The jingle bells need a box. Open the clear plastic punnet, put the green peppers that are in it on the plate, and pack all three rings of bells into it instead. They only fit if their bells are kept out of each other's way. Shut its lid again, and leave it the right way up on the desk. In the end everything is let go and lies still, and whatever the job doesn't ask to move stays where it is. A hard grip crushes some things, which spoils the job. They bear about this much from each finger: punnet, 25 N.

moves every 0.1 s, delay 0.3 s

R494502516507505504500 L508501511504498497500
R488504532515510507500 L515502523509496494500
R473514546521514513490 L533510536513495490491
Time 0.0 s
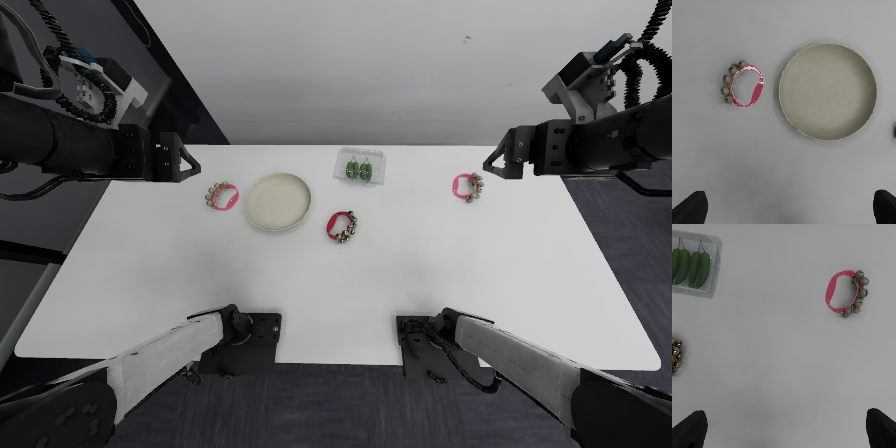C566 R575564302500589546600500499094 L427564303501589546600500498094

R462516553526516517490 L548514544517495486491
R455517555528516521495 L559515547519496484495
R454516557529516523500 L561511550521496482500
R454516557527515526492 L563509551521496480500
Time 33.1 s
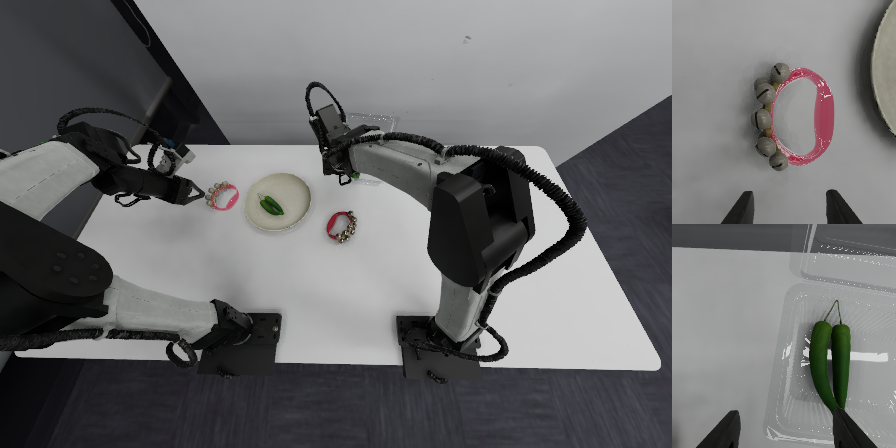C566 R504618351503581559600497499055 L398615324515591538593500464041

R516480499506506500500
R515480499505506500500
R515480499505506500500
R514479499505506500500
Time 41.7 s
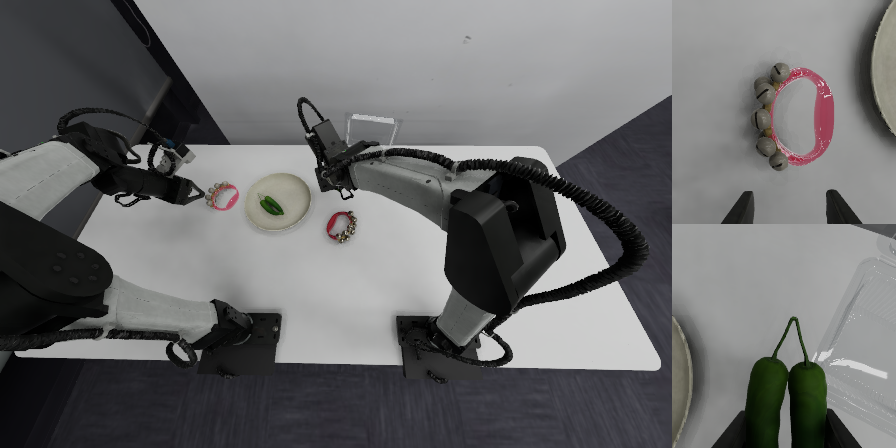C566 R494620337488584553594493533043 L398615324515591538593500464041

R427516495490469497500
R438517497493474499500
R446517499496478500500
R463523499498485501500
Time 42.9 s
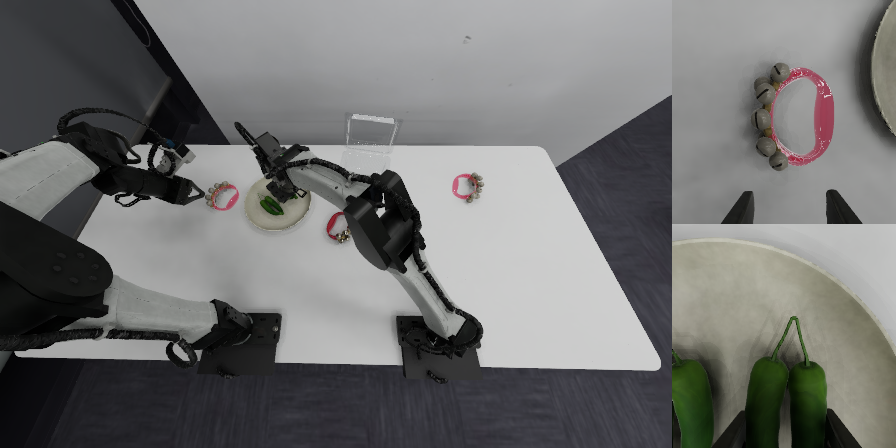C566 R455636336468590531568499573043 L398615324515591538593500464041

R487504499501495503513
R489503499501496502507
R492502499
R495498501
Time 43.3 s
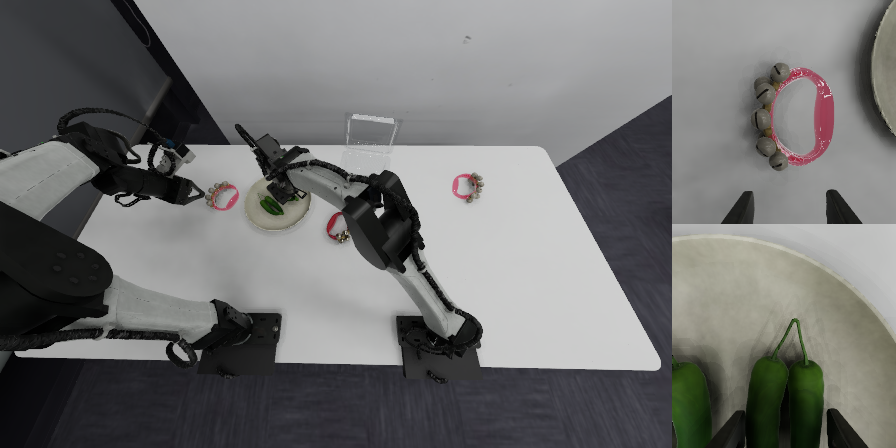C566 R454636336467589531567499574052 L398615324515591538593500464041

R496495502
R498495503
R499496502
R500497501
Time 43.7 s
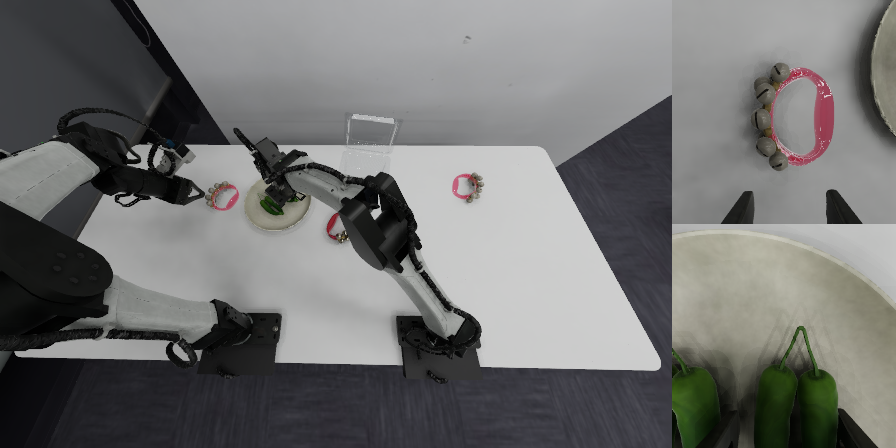C566 R452638335466589530565500576055 L398615324515591538593500464041

hold
hold
R504488497499501499500
R508478493497500498500
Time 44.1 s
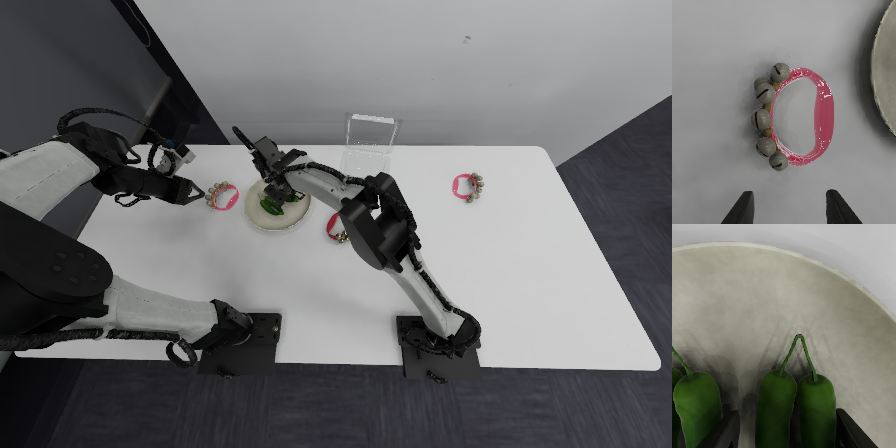C566 R452638336465589530565500576055 L398615324515591538593500464041

R512463488498497497500
R516451483498493496500
R535449472499476491495
R549443464500459489495
R565448456500449487494
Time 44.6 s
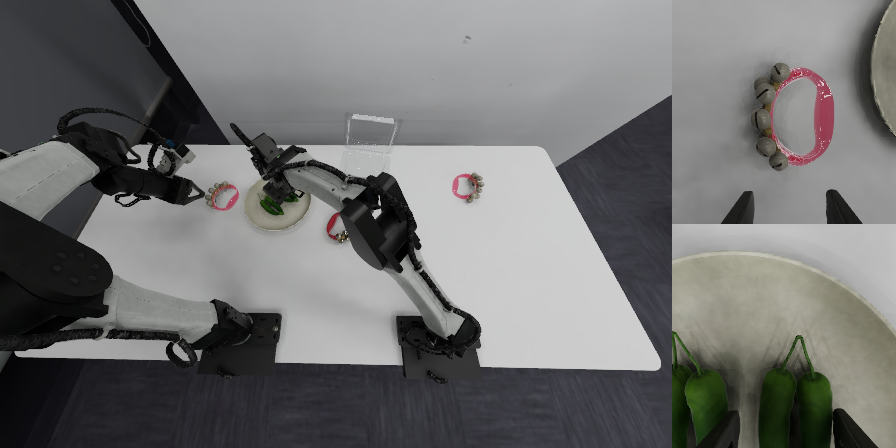C566 R452635335466590529564500577055 L398615324515591538593500464041

R578461454499447484495
R584476450497446485500
R583482445495444487500
R582481441493444494495
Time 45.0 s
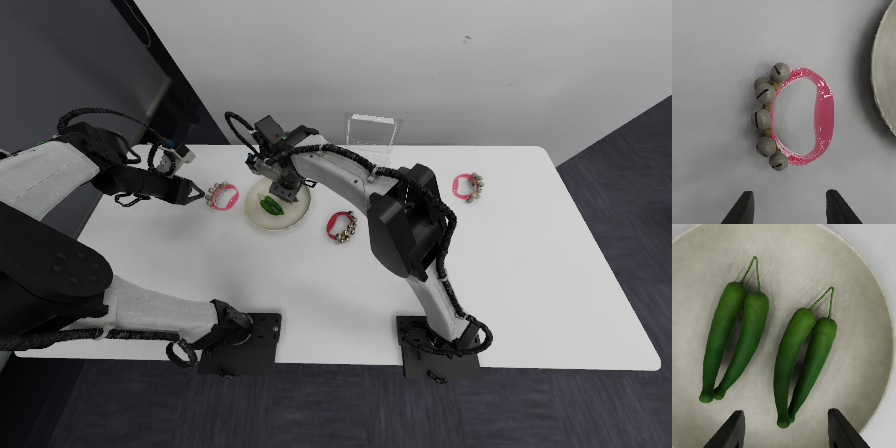C566 R465620326466593516526493596047 L398615324515591538593500464041

R583477439492445499495
R577476443491451501494
R570477447491458502500
R553482456492470501500
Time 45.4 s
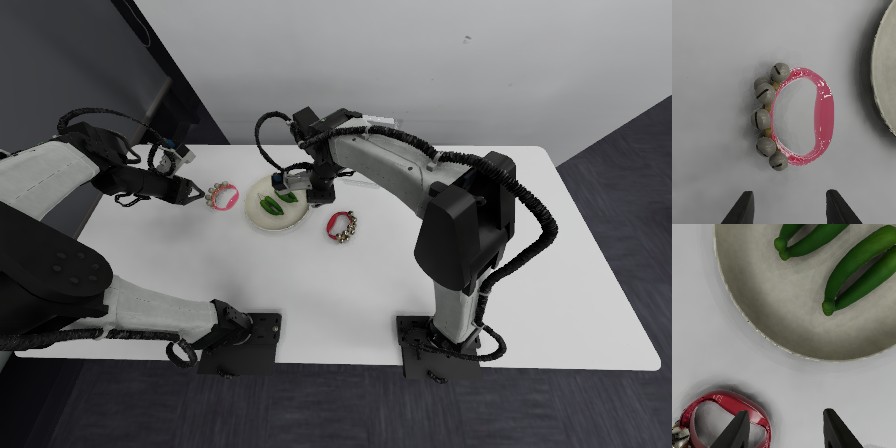C566 R488616314471596498474495596042 L398615324515591538593500464041

R542488461491481499500
R528490468492489499500
R519491471492494499500
R516491473492497499500
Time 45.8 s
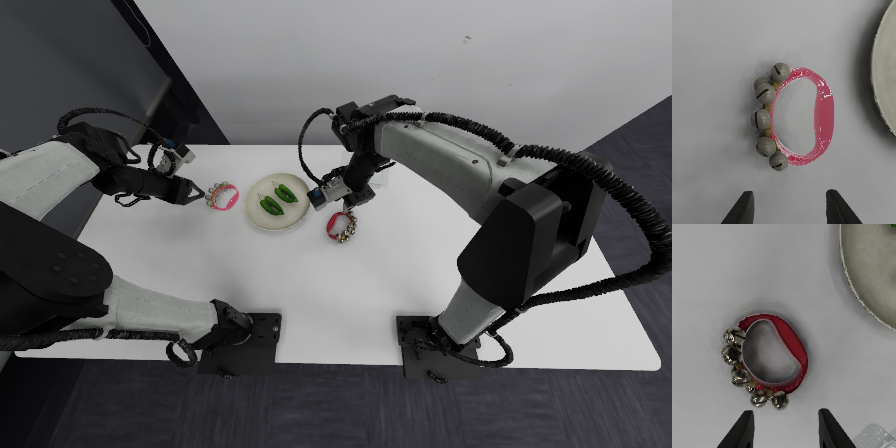C566 R503612309472595488447495584038 L398615324515591538593500464041

R515491474492500498500
R515491474491501498500
R515491474491501498500
R513491478492501498500
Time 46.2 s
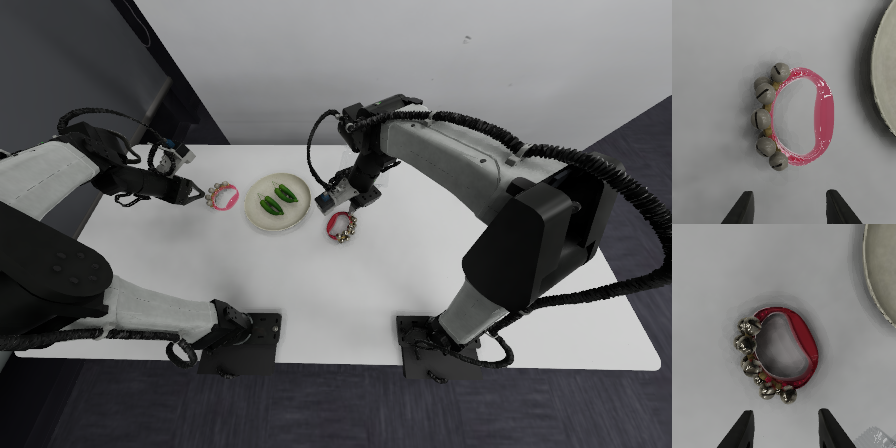C566 R505612308472595486440494580038 L398615324515591538593500464041

R509494483494501498500
R506498488495500498500
R504501492496500499500
R502502497
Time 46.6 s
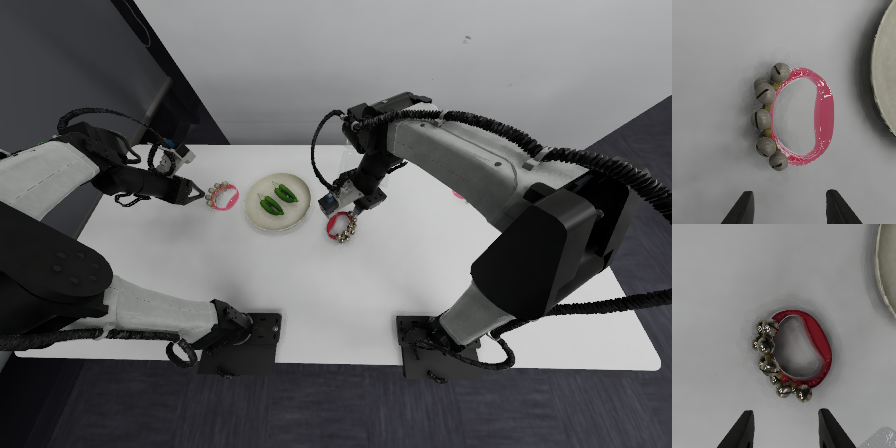C566 R507610304472595483440497580038 L398615324515591538593500464041

hold
hold
R499501501
hold
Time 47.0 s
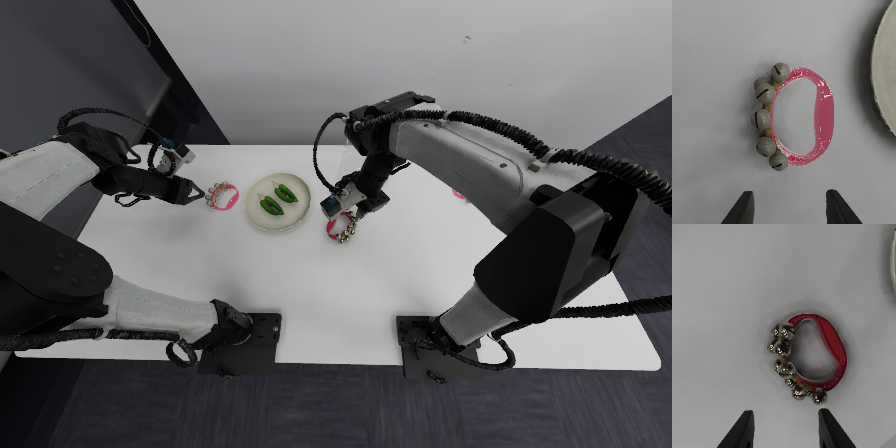C566 R509609301473594479441501580038 L398615324515591538593500464041

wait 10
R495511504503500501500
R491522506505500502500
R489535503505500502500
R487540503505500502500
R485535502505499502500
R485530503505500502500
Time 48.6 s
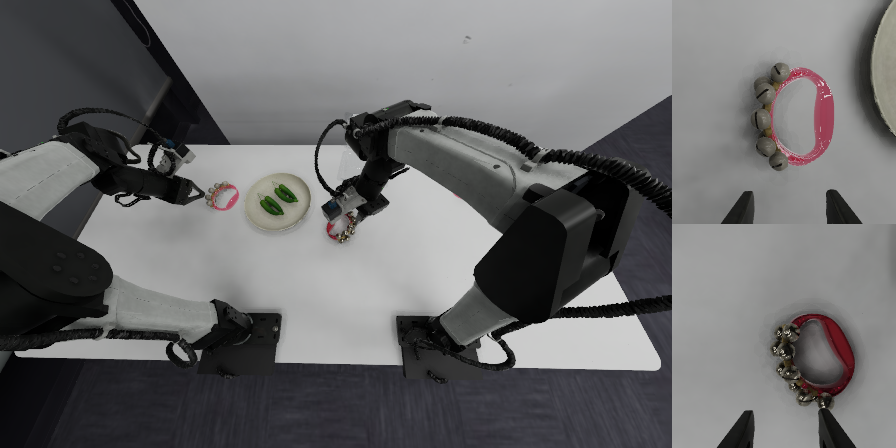C566 R509614300474594478441502580038 L398615324515591538593500464041

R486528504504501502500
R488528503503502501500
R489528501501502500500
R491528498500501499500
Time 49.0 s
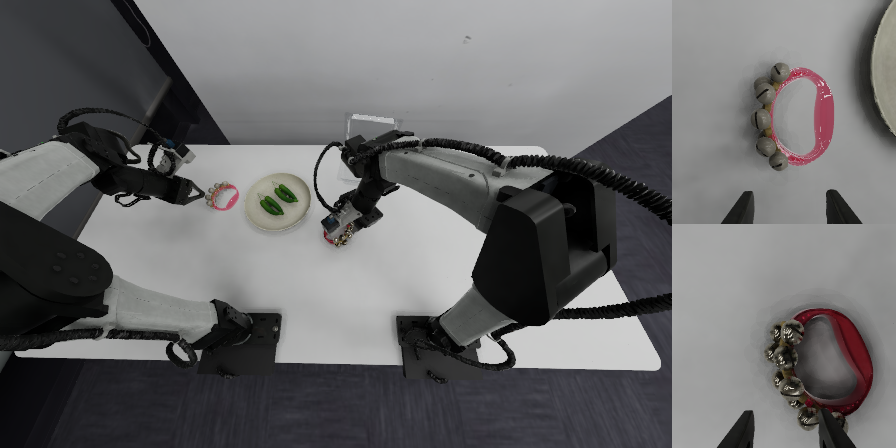C566 R508624297474594478439501579038 L398615324515591538593500464041

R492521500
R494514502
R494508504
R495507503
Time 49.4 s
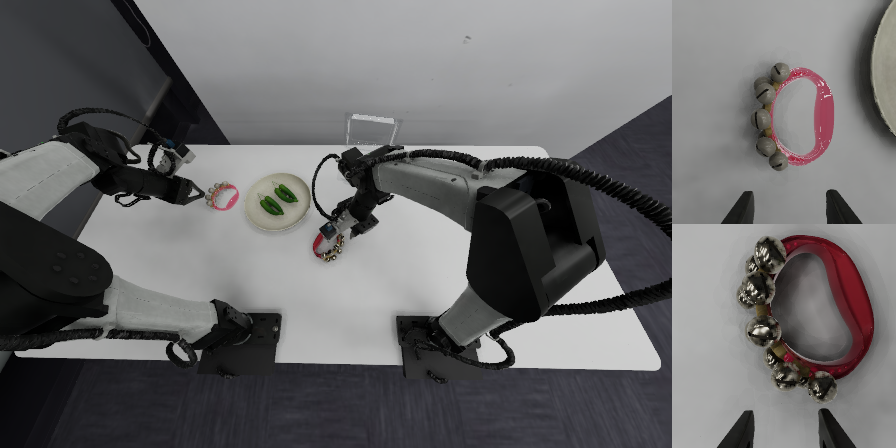C566 R506631296474594478439502579038 L398615324515591538593500464041

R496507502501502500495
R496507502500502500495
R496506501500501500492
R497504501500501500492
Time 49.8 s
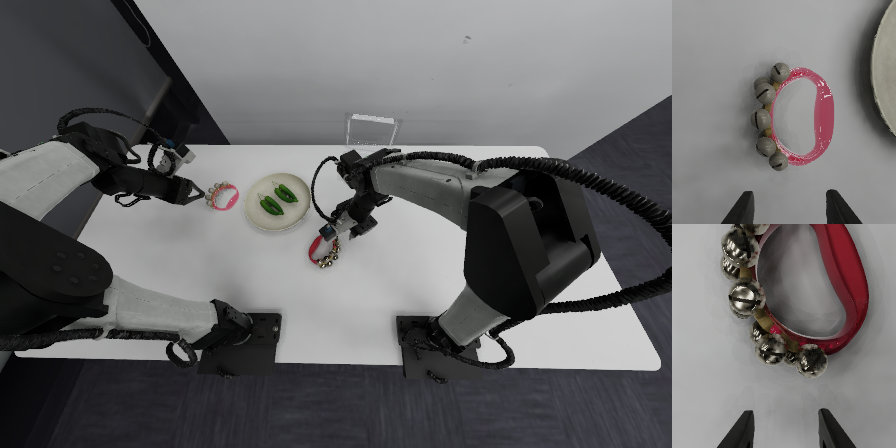C566 R506632296474594478439501579037 L398615324515591538593500464041

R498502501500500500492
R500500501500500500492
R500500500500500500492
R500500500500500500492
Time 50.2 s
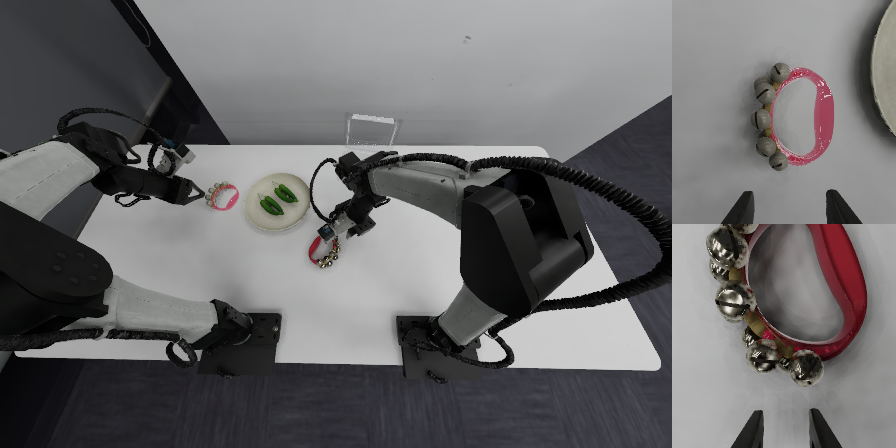C566 R505633296474594479440501580026 L398615324515591538593500464041

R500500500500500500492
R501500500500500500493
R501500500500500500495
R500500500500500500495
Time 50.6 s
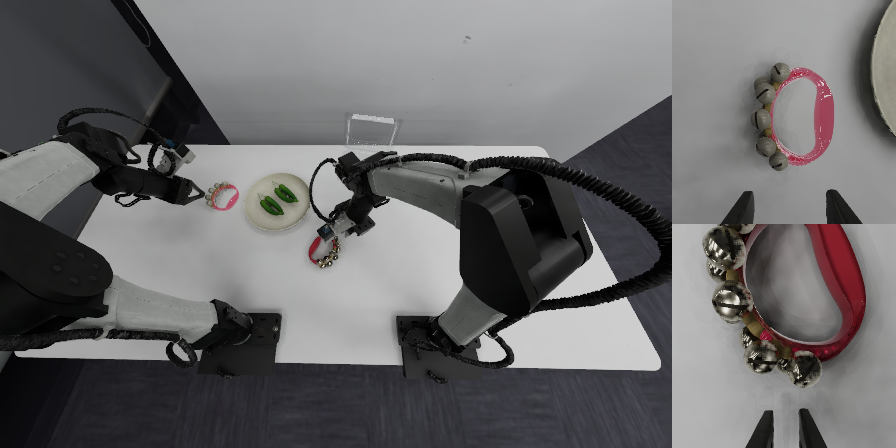C566 R505634296474594479440501580014 L398615324515591538593500464041

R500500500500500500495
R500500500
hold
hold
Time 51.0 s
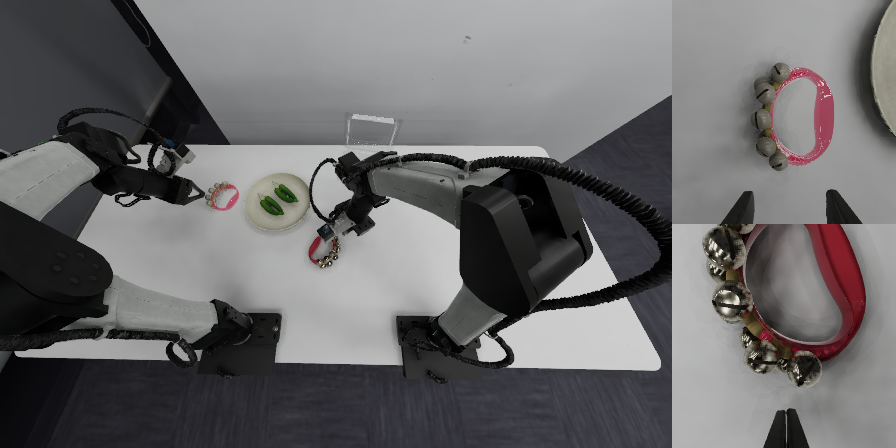C566 R505634296474594479440501580001 L398615324515591538593500464041

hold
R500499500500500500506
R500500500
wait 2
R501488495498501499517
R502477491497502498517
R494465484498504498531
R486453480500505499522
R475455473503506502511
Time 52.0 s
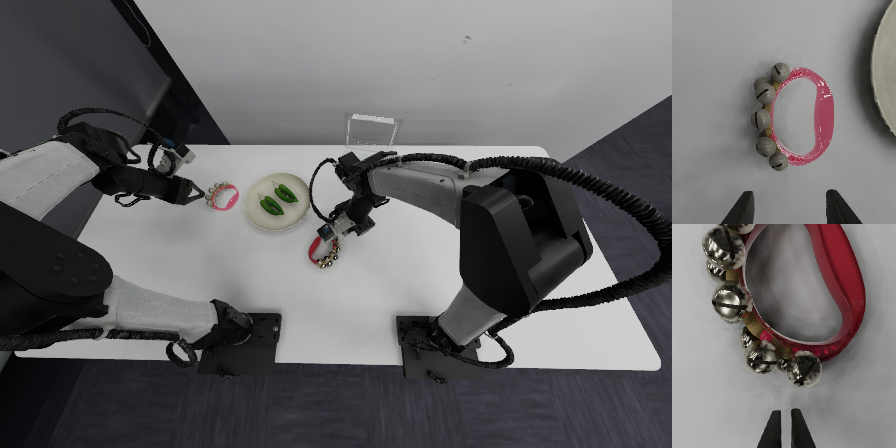C566 R505634296474594478440502580012 L398615324515591538593500464041

R470463468504507503500
R474479467503506502500
R479495469502505502500
R485505483502504502500
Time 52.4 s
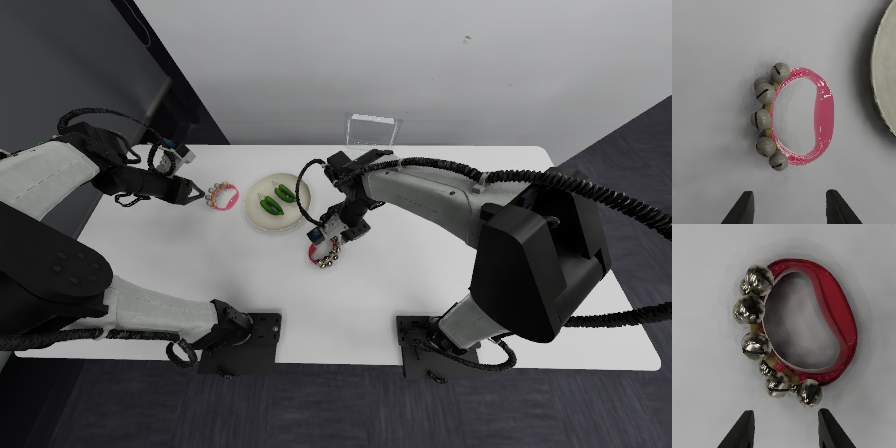C566 R499626290474594479442502581038 L398615324515591538593500464041

R487508493504503503500
R488509501505502504500
R489512502505501504500
R492515501504500503500
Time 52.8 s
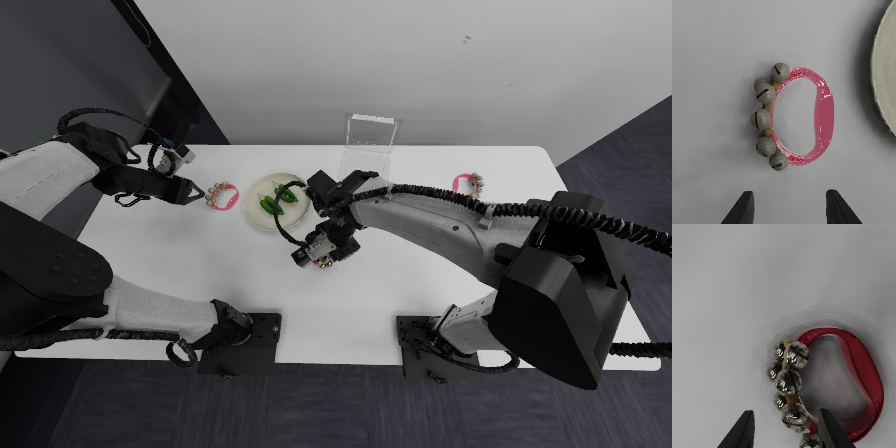C566 R493627278475594478443505582038 L398615324515591538593500464041

R495517499502500501500
R496513500
R496507502
R496501503
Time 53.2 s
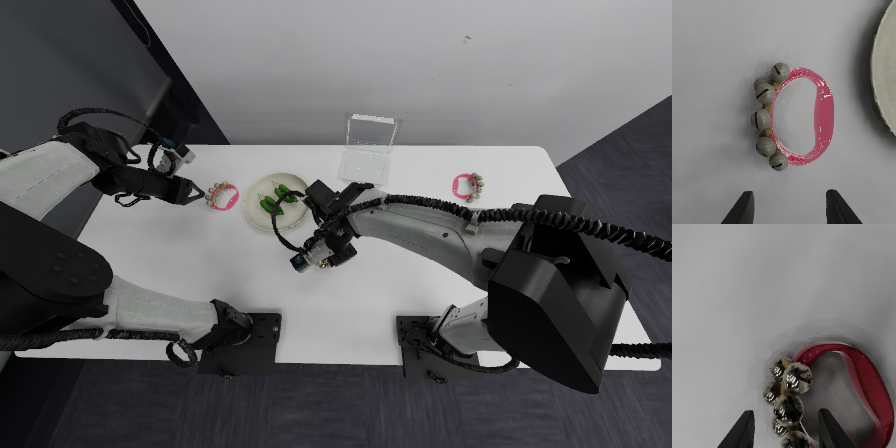C566 R492631277473594479444502583038 L398615324515591538593500464041

R497500503
R497500503502500501495
R498500502502500501495
R499500502502500500492
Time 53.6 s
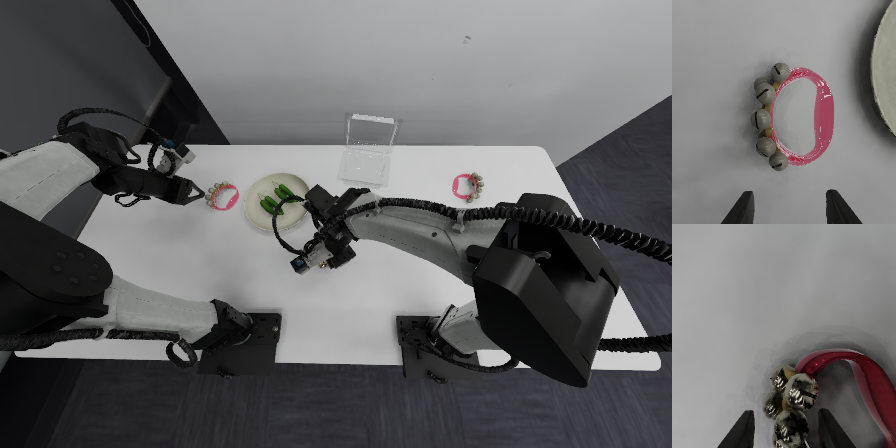C566 R491633276474594479444503583038 L398615324515591538593500464041

R500500501501500500492
R500499501501500500492
R501499502501500500492
R501499502501500500492
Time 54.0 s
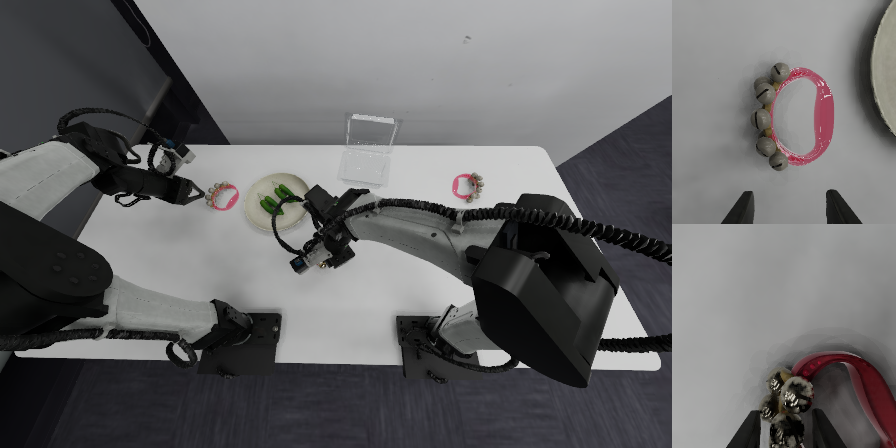C566 R491634276473594480444502583029 L398615324515591538593500464041

R501499501501500500492
R501499501501500500492
R501499501500500500492
R501499501500500500495
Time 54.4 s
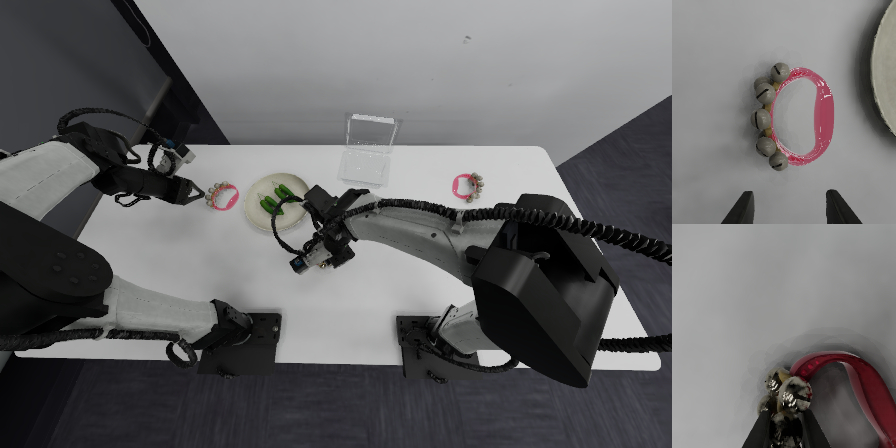C566 R490634277473594480444501583018 L398615324515591538593500464041

R501499501500500500495
R500499500501500500506
R500499500
hold
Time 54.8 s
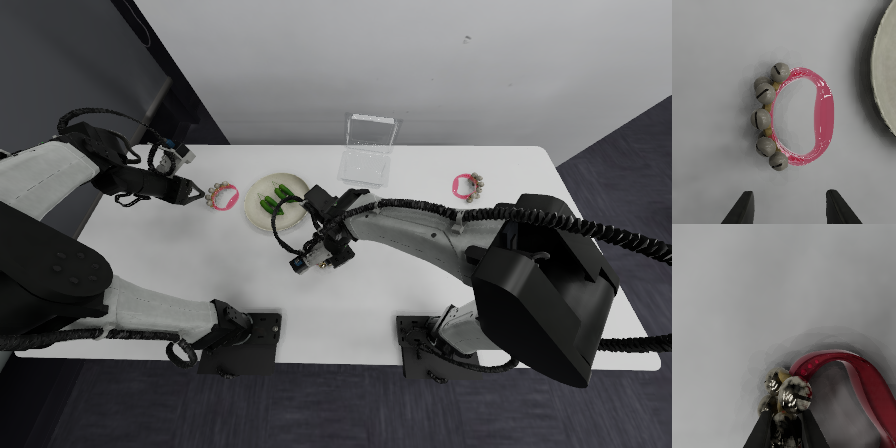C566 R490634277473594480444501583017 L398615324515591538593500464041

hold
R505486497498501497500
R510473492497501495500
R510456503498506496500
R506441515500512498500
R507445542503529501500
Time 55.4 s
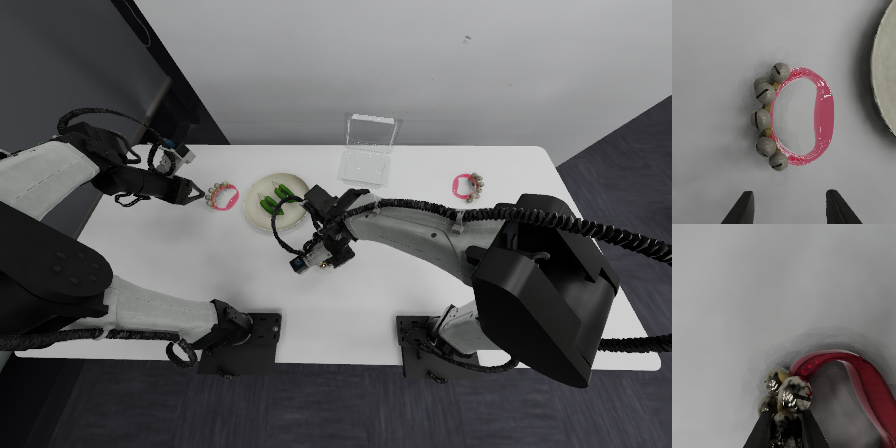C566 R491633276474594480444502583017 L398615324515591538593500464041

R515458563504545501500
R526474573502554499500
R528481577502557499500
R524482579504557500500
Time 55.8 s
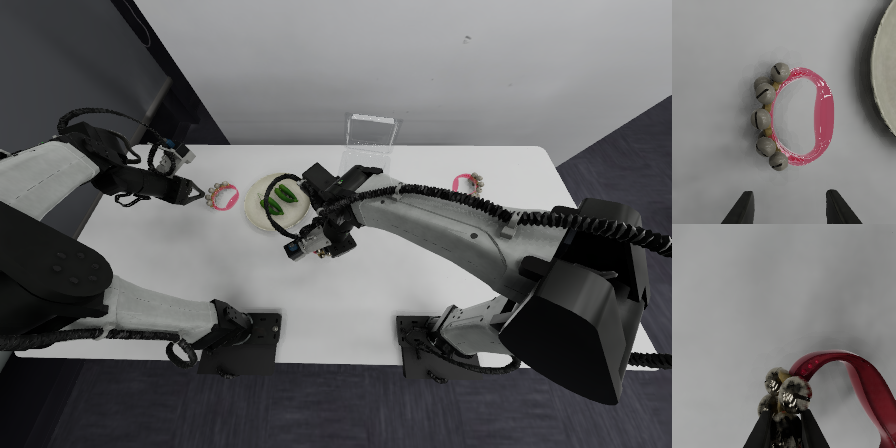C566 R492620284471595487457499590017 L398615324515591538593500464041

R522485582504557501500
R521490584504557503500
R520490587506557505500
R519489584508553507500
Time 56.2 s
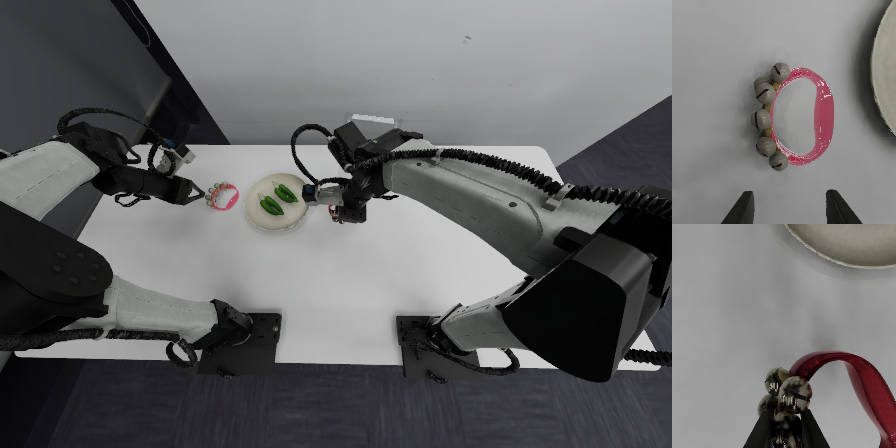C566 R502614306472596507512497599017 L398615324515591538593500464041

R517489580509549507500
R511490565508536507500
R507492553507526505500
R503493535506515504500
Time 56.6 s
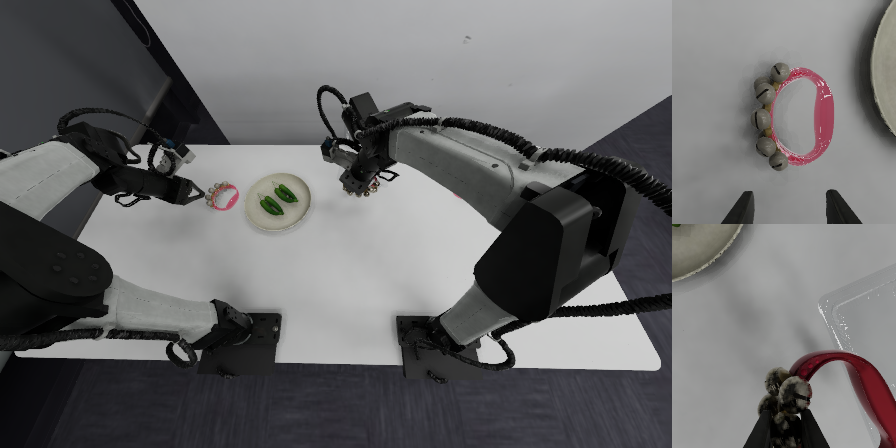C566 R510613329479595523561494579017 L398615324515591538593500464041

R500494525505509503500
R499495518504505502500
R499494517504503502500
R499495517505503502500
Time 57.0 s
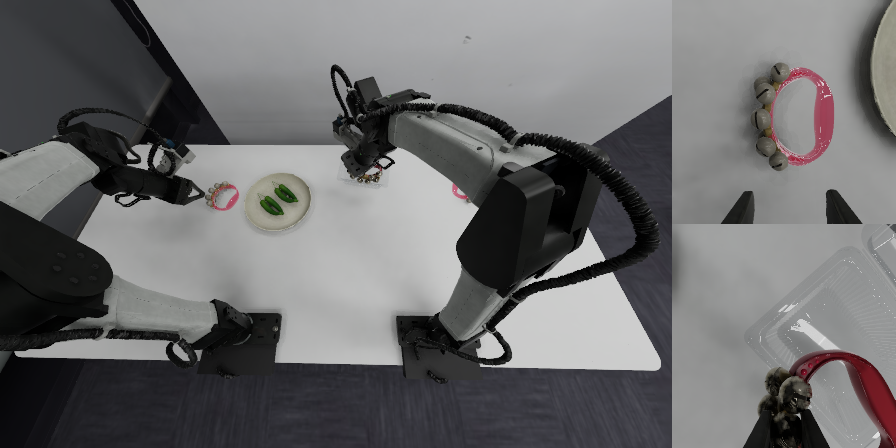C566 R512612340483594531579494561017 L398615324515591538593500464041

R499496516504502502500
R499497514504502501500
R499497511503501501500
R499497506
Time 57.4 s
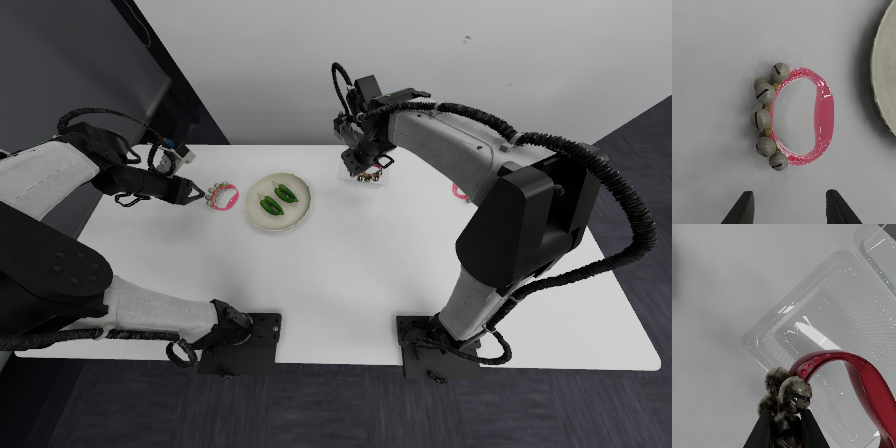C566 R513612342483593532580494559017 L398615324515591538593500464041

R499498503
hold
hold
hold
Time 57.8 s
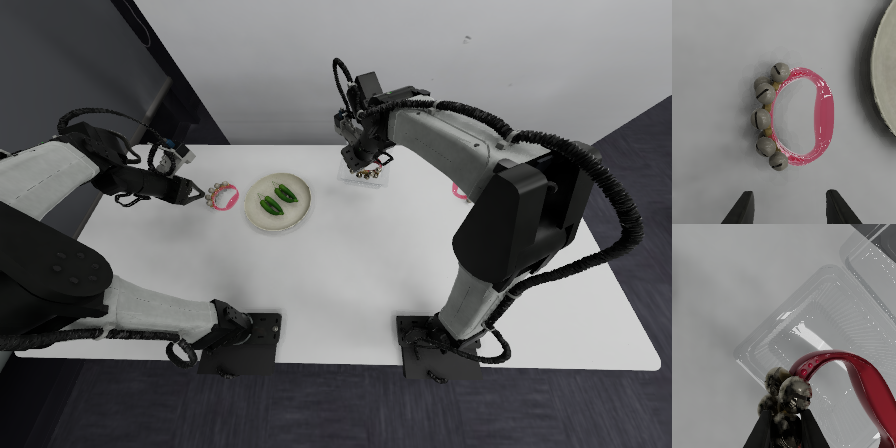C566 R512611344483592535581493558017 L398615324515591538593500464041

hold
R502507508499501500500
R504513516
R506522524498503500500
R508526526497503500500
R505526520497502501500
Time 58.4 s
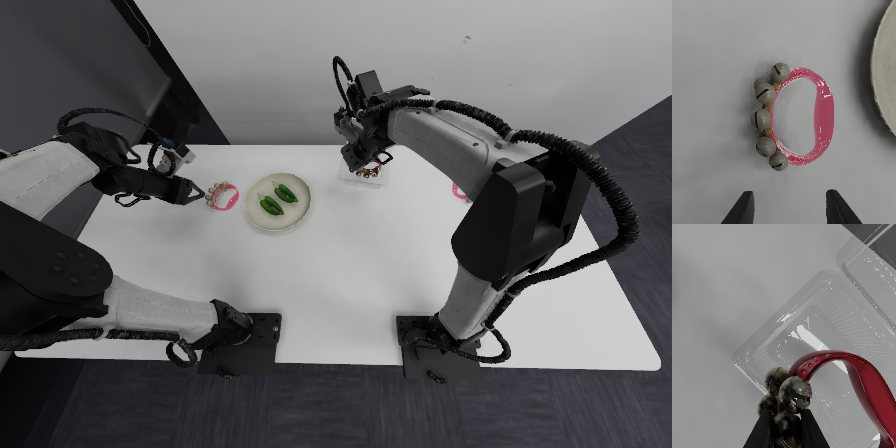C566 R512612347483592536582493557017 L398615324515591538593500464041

R501523513
R498522503497499502500
R496521499497498502500
R496523496494498503500
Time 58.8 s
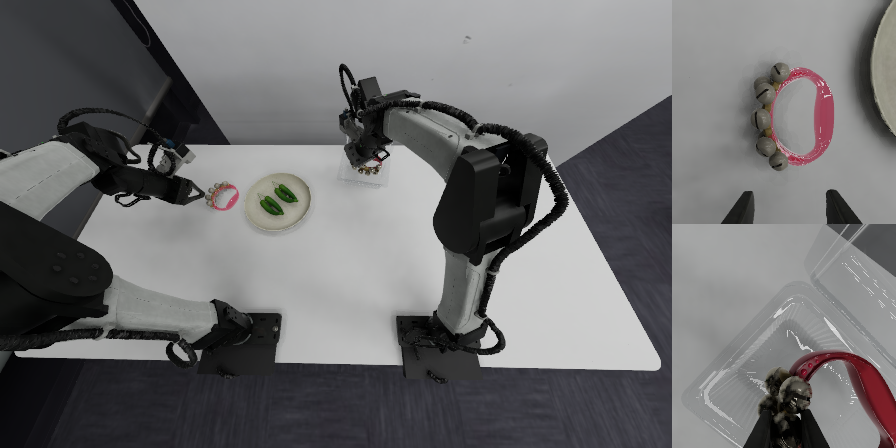C566 R516620354485593534584494554017 L398615324515591538593500464041

R497525492491498503500
R498527492490498503500
R498523494491498503500
R497514493493498502500
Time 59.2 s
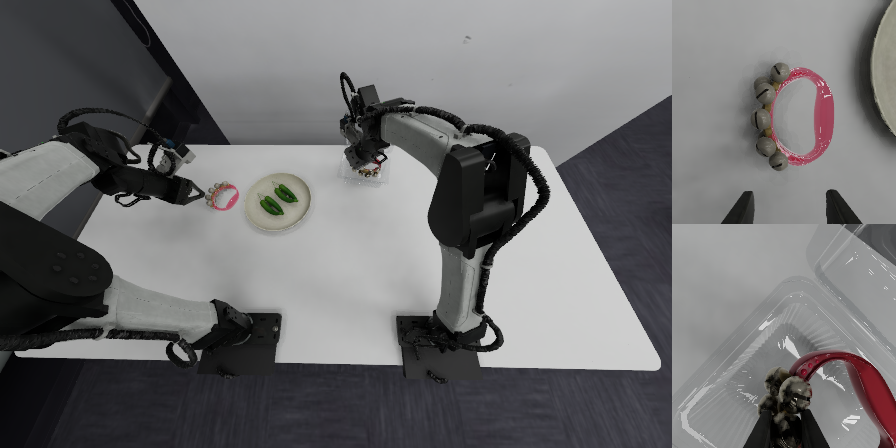C566 R516626356485593532584495554017 L398615324515591538593500464041

R497507492494498502500
R497503490495498502500
R497503489495498502500
R498504488494498501514
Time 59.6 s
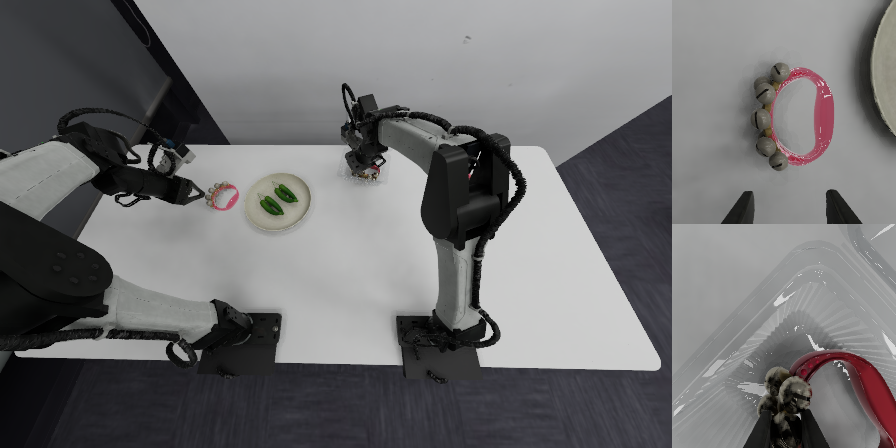C566 R516632357484595528585498553017 L398615324515591538593500464041

R498505488494498501511
R499504488495498501506
R499505490496499500500
R500504492497499500500
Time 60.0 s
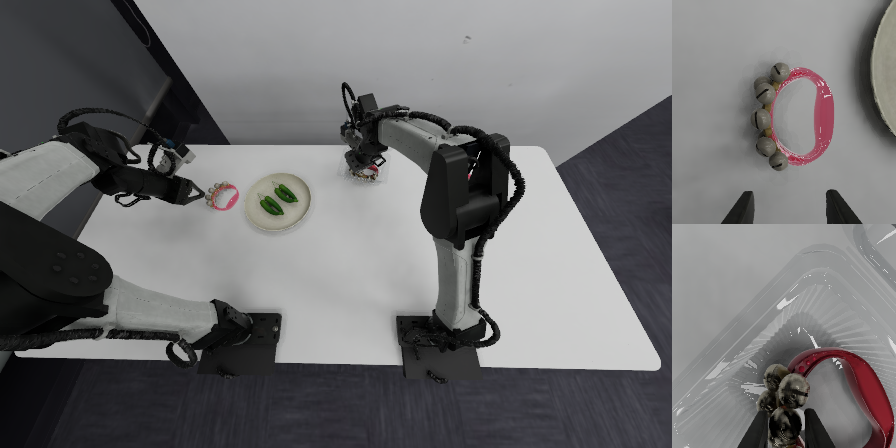C566 R515632357483595528584499554029 L398615324515591538593500464041

R501504494
R501504495
R501503496
R501503497
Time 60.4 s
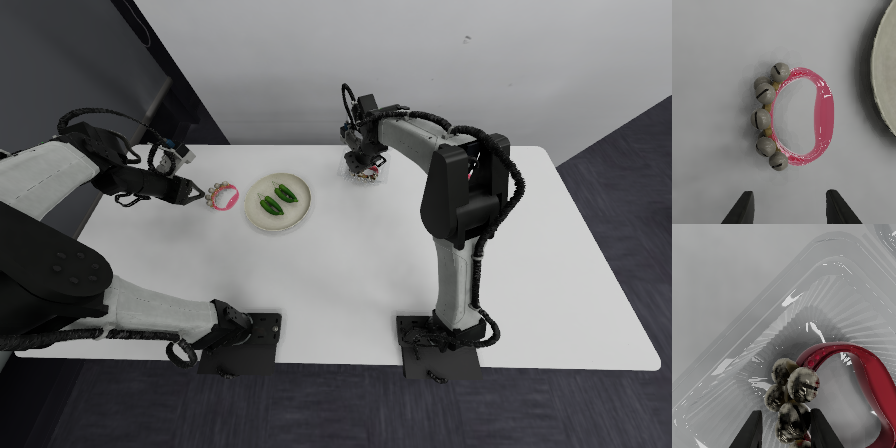C566 R515632355482595525584501554029 L398615324515591538593500464041

R501503497
R500501498
hold
hold
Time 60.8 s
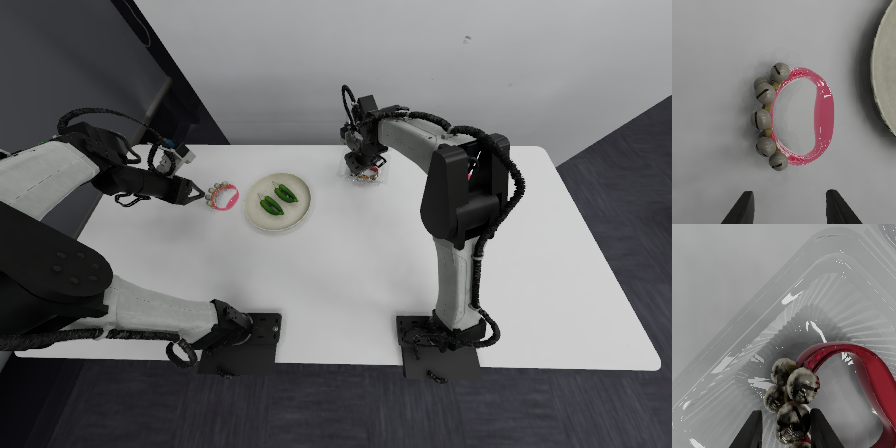C566 R515632355482595524584502554029 L398615324515591538593500464041

R500498501
R500498501
hold
R500498501
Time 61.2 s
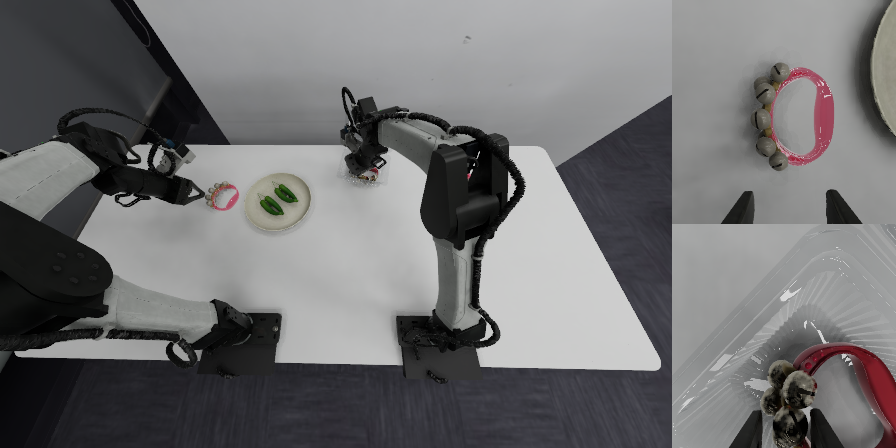C566 R515633354482596524584502555029 L398615324515591538593500464041

hold
hold
hold
hold
hold
R500498501
R500498501
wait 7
R501488501504500498500 L510500501504501499500
R502479502508500497500 L520499502509502498500
R502466499508501497500 L528501496509503497500
R502453498509501497500 L529495495510503498500
R502442493510502498500 L520489503510502500500
R503438484509504498500 L511489507508501501500
R528453483509513497500 L504490509507500501500
